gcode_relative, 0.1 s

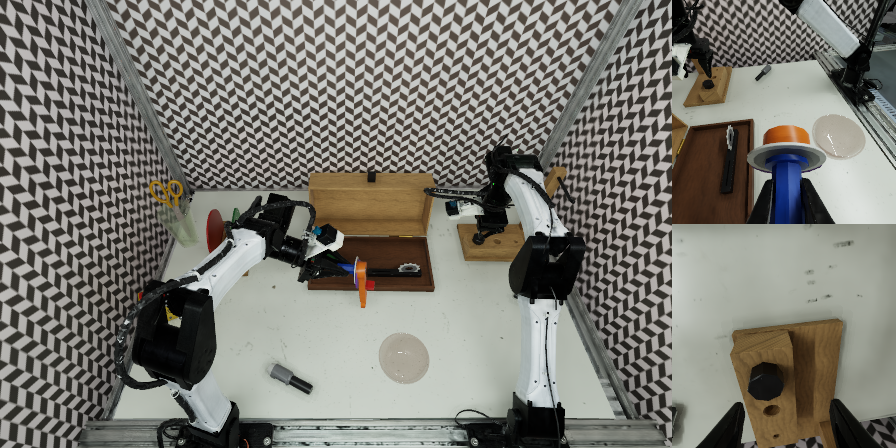R 502 -330 105, 11 0 -99, 99 -7 11, 60. L 300 51 213, -14 -92 -37, -99 16 -3, 21. Camera -119 57 879, 63 1 -77, 0 -100 -2

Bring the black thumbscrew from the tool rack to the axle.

T1 G91 G1 X0.3 Y0.4 Z0.0 A0.0 B0.1 C-0.3 S59.8
T2 G91 G1 X0.0 Y0.0 Z0.0 A0.0 B0.0 C0.0 S0.0
